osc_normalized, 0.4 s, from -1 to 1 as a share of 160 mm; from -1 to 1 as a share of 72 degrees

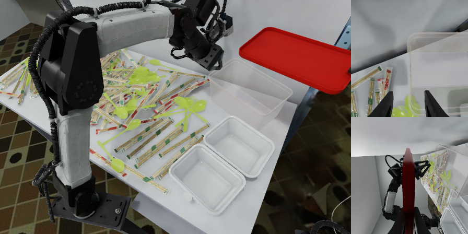R 296 -261 260, 56 83 -6, -6 -3 -100, 12. L 448 26 146, 39 -40 -83, -66 -75 5, 41. Camera -82 -5 583, 57 20 -80, 20 -97 -10

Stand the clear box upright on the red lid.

[0.000, 0.000, 0.000, 0.000, 0.000, 0.000, 1.00, 0.076, -0.116, -0.206, 0.000, -0.002, 0.006, 0.14]
